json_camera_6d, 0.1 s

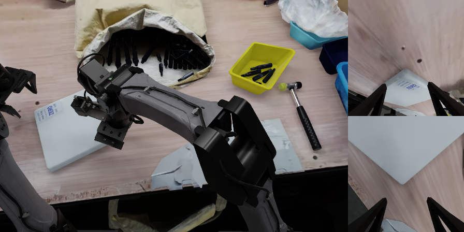R -155 38 690, -25 39 89, 30 -84 45, 82. L -426 -39 726, 9 50 86, 30 -83 46, 83. Camera 698, 2 -47 -88
{"right": {"position": [-0.155, 0.038, 0.690], "rotation": [-0.921, -0.380, -0.090, 0.302, -0.838, 0.454], "gripper": 0.082}, "left": {"position": [-0.426, -0.039, 0.726], "rotation": [-0.949, -0.220, 0.227, 0.303, -0.835, 0.459], "gripper": 0.083}}

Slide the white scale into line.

{"right": {"position": [-0.169, 0.040, 0.687], "rotation": [-0.911, -0.399, -0.109, 0.312, -0.835, 0.453], "gripper": 0.082}, "left": {"position": [-0.426, -0.039, 0.726], "rotation": [-0.948, -0.223, 0.226, 0.305, -0.834, 0.459], "gripper": 0.082}}
